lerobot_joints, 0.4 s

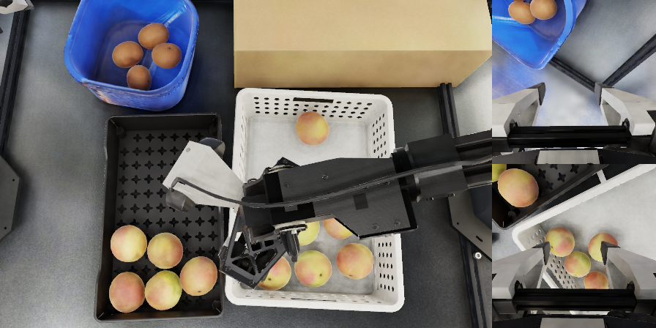R joints 8 15 2 0 71 37, -59 -31 134, -1 5 -100, 88 -48 -3, 60. L joints 61 -33 47 1 46 124, 246 324 182, 43 -25 -87, -34 85 -41, 61. Camera -127 -1 691, 28 -3 -96, -1 -100 2
{"right_j1.pos": 8.0, "right_j2.pos": 14.8, "right_j3.pos": 2.1, "right_j4.pos": -0.5, "right_j5.pos": 70.6, "right_j6.pos": 37.1, "right_grip.pos": 99, "left_j1.pos": 61.0, "left_j2.pos": -33.2, "left_j3.pos": 47.3, "left_j4.pos": 1.3, "left_j5.pos": 45.9, "left_j6.pos": 124.4, "left_grip.pos": 100}

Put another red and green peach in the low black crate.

{"right_j1.pos": 7.2, "right_j2.pos": 6.4, "right_j3.pos": 16.9, "right_j4.pos": -0.4, "right_j5.pos": 67.0, "right_j6.pos": 31.5, "right_grip.pos": 100, "left_j1.pos": 61.0, "left_j2.pos": -33.2, "left_j3.pos": 47.4, "left_j4.pos": 1.3, "left_j5.pos": 45.9, "left_j6.pos": 124.4, "left_grip.pos": 99}
